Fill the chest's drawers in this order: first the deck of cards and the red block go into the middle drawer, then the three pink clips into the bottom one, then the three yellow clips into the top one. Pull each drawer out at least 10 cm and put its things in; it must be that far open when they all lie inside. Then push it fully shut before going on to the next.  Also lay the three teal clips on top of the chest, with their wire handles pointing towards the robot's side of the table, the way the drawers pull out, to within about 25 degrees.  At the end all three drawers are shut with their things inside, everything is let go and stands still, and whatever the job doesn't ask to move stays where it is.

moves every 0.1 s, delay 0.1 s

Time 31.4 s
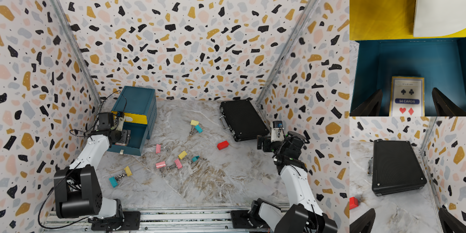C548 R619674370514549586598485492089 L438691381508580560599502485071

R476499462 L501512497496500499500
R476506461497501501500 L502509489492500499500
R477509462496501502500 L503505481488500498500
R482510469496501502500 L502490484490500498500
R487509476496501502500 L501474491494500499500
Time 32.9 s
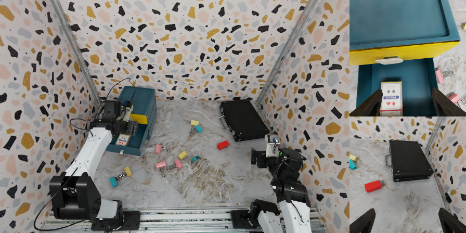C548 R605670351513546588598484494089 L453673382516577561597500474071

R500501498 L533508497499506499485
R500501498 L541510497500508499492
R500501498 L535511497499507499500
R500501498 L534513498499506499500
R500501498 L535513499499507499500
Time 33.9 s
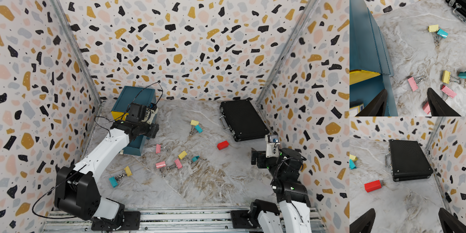C548 R605670351513547587598484494089 L481674381532574559589498454057

L535512501499507500500
L534510503500507500500
L537507504501507499500
L545506504502509499500
L538507502501507499500
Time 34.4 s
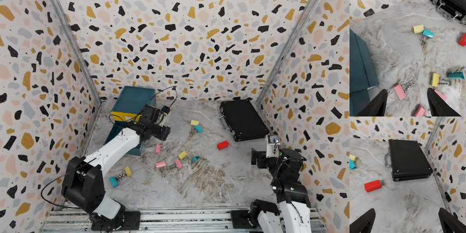C548 R605670351513547587598484493089 L497677380540573555582498443057

L536509503501507499500
L538510503501507499500
L545511503502509499500
L537510502501508499500
L536511502501508499500
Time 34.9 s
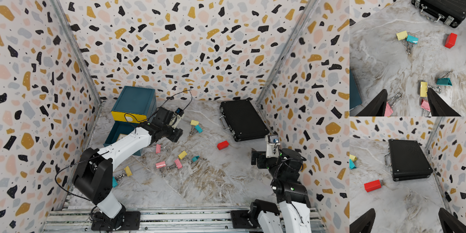C548 R605670351513547587598484493089 L512680380547572552575498434057

L538512502501508499500
L546515501501510500500
L539515499501509500500
L537516499501509500500
L538515499501510500500
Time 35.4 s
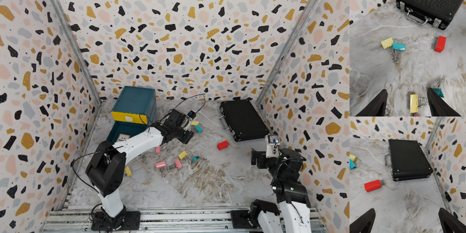C548 R605670351513547587598484493089 L525683380552570549569499428057

L546516499501512500500
L539515497500511500500
L539517495500511500500
L539518496500511500500
L547520497501512500500
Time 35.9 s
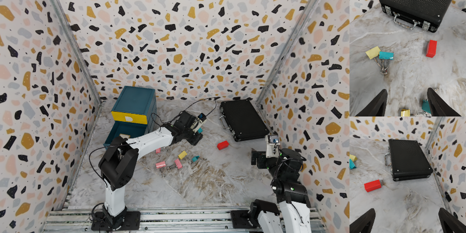C548 R605670351513547587598484493089 L538687381557569545562499422057

L538519494500511500500
L537520494500511501500
L539519495500511501500
L546520497500512500500
L536520493499511501500
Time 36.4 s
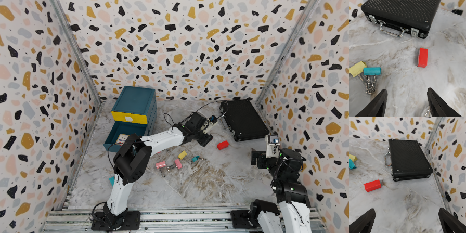C548 R605670351513547587598484493089 L554690381563567540553501415057

L533522493499510501500
L530520495500509501500
L531519497500508500500
L526521494499507501500
L521524494499506501500
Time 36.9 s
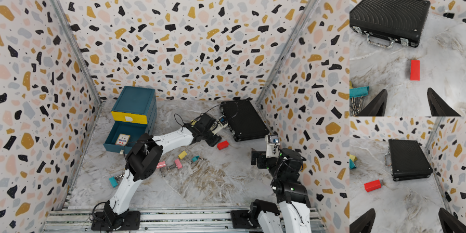C548 R605670351513547587598484493089 L564693381567565536547501412057

L516524496499505502500
L514524496499505502500
L512523496499505502500
L512522495499504501500
L511522495498504501500
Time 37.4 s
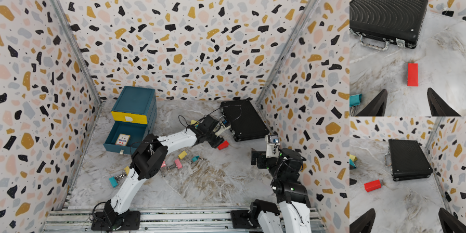C548 R605670351513547587598484493089 L568697382567566535545502411057

L510523495498504501500
L509523495498504502500
L508520495498504502500
L507517495498503502500
L507515494498503501500
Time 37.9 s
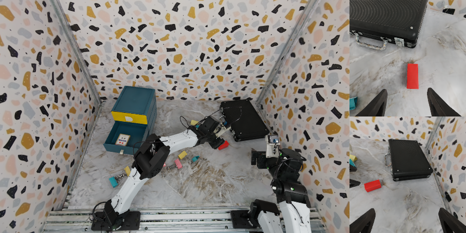C548 R605670351513547587598484493089 L569699382567566535545502411057

L506516493498503502500
L505517493498503502500
L505517493498503502500
L505517494498503502500
L505517494498503502500
L505517494498503502500
L505517494498503502500
L505517494498503502500
L504515494498503502500
L503509495
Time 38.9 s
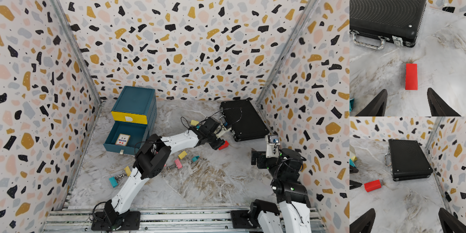C548 R605670351513547587598484493089 L570703381566567533543501410057

L502501498
L501498499
hold
hold
hold
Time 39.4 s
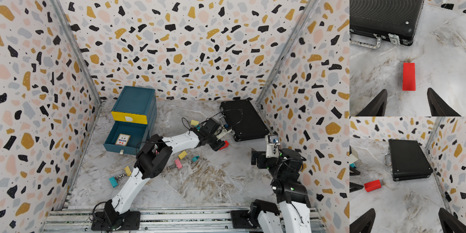C548 R605670351513547587598484493089 L570703381567567532542501409057

L503505500501501499500
L507510502
L510522503
L512532503500501501500
L511532503
L510526504
L508516504
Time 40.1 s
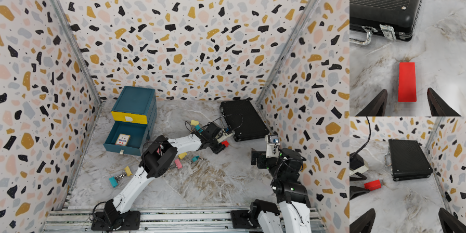C548 R605670351513547587598484493089 L574715381566569530541500409057

L508510505
L507506505
L506507504501500499500
L503505503
L502503502
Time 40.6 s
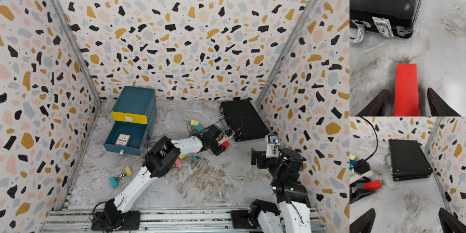C548 R605671351513547587598484493089 L576719382567568531541501409057

L501501501500500500460
L501500501500500499460
L500501501500500500463
L500502500500500500474
L500502501500500500474
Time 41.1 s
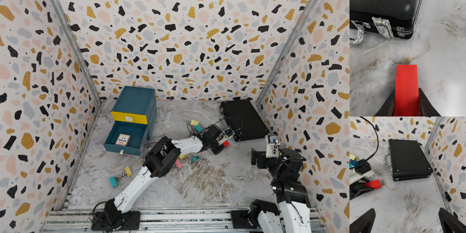C548 R605671351513547587598484493089 L576719383567568531541501409027

L500502500500500500474
L500502500
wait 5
L498495498499500501490
L496489497498500502490
L492468497500501501490
L489447497503502499490
L475443495503502499490
L465442494504502498490
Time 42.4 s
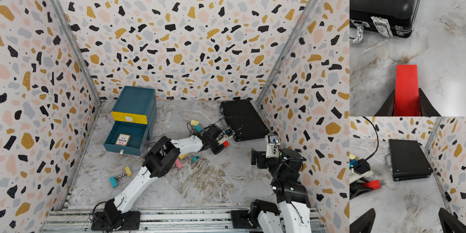C548 R605671351513547587598484493089 L574714381566569529539502408027

L456450493503502499490
L465465499
L465471499
L463473496502501500490
L457470491
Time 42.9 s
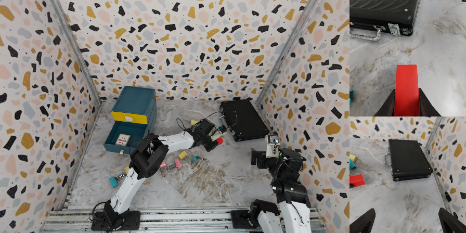C548 R605671351513547587598484493089 L560706378566570529538503407027

L467466496503501498490
L466463497504501498490
L463467494503501499490
L455470490
L464473493
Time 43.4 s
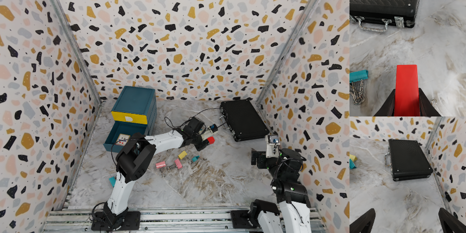C548 R605671351513547587598484493089 L547698376566569530537505407027

L464473492502501500490
L462475490
L454477486501502502490
L462478489
L463476489501502501490
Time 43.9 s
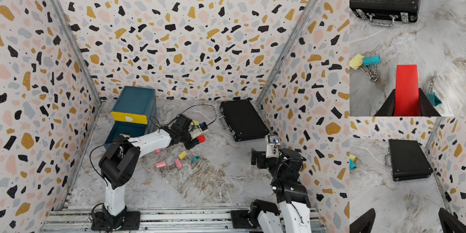C548 R605671351513547587598484493089 L533691375565569532537507407027

L462478486501503501490
L454479484500503501490
L463482486
L464481487500503500490
L462483486500504501490
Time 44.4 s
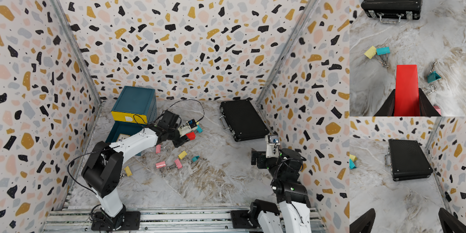C548 R605671351513547587598484493089 L521684374566568533536510407027

L454483484500504501490
L463485486500503501490
L464486486500504500490
L463489486500505500490
L456490486500505500490
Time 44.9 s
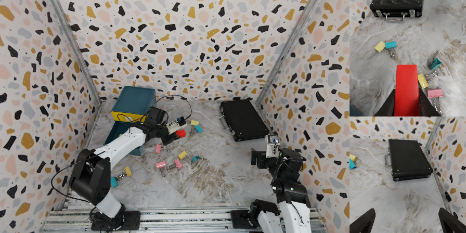C548 R605671351513547587598484493089 L507679373566568532534512407027

L464491487500503500490
L466492486500504500490
L464494487499504500490
L458495487499504500490
L466495488499503500490
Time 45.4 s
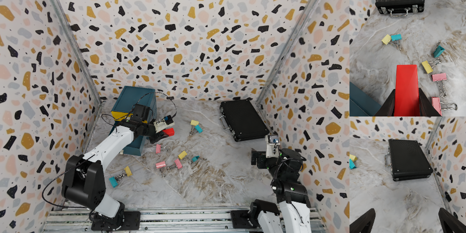C548 R605671351513547587598484493089 L491677375565568534534514407027

L469493487499504499490
L467491487500505499490
L460489489500504499490
L469488491501503499490
L472487491501504498490
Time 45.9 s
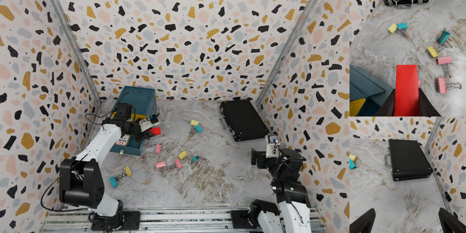C548 R605671351513547587598484493089 L475677376563568536535516408027

L470489491500504498490
L463489493500504498490
L471493492499503498490
L474495491498504498490
L473494492498503498490
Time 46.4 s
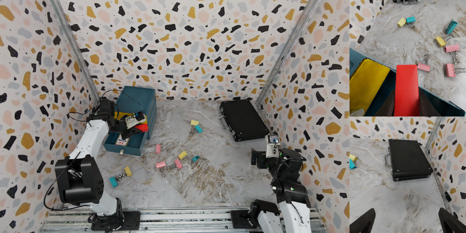C548 R605671351513547587598484493089 L462675378563568538533520408027

L467491496499502497490
L473492494499501497490
L479492493499502497490
L485493493499502497490
L485492496499501496490
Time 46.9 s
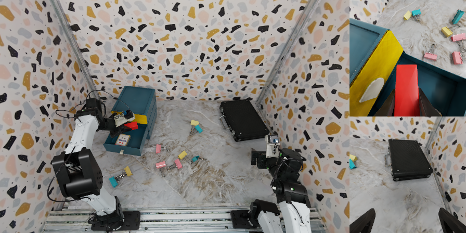C548 R605671351513547587598484493089 L449673381562568540533524409027

L486493495499500496490
L490496495498500496490
L495498494497500496490
L497499494497500495490
L497500494497500495490
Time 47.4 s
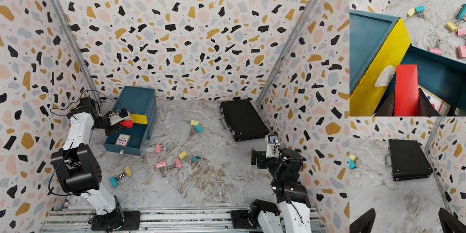C548 R605671351513547587598484493089 L443674384560568542534526410027

L499498493497500495490
L503498492497500495490
L507499491497501495490
L508500490497501495490
L508500490496501495490
L507501489496500495490
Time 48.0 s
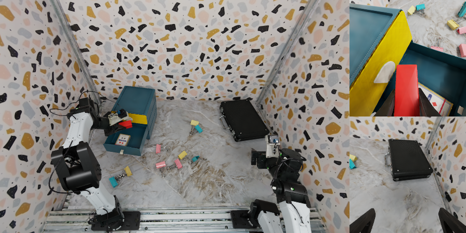C548 R605671351513547587598484493089 L442675384560568542534525410027

L506500489496500495490
L506500489496500495490
L506499489496500495490
L506499489496500495490
L506499489496500495490
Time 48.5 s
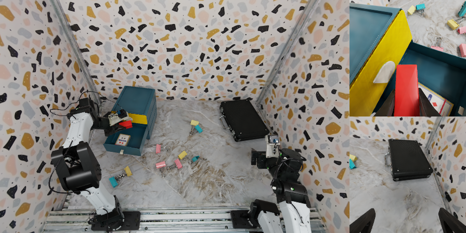C548 R605671351513547587598484493089 L442676384561568542534525409027

L505499490496500495490
L504498492497500497490
L503497494
L503497495
L502497495
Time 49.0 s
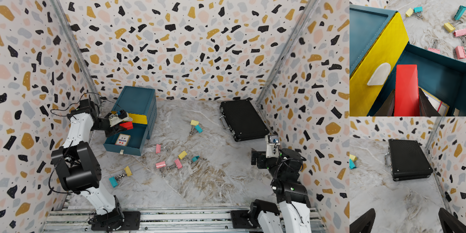C548 R605671351513547587598484493089 L443676383563567540534522409027

L502497496
L501497496
L501497496
L501497496
L501497496
L501497496
L501497496
L502497497
L502497497
L501497497
L500497497
L501497497
L501497497
L503503504502499500490
L504509512505498500490
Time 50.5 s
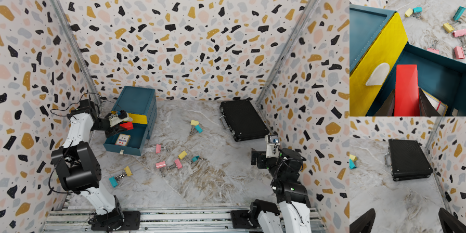C548 R605671351513547587598484493089 L443676382563567539535521409027

L508519514504497500490
L512524517505498501490
L515527515504499501490
L514529515503499501490
L511528513501498501490
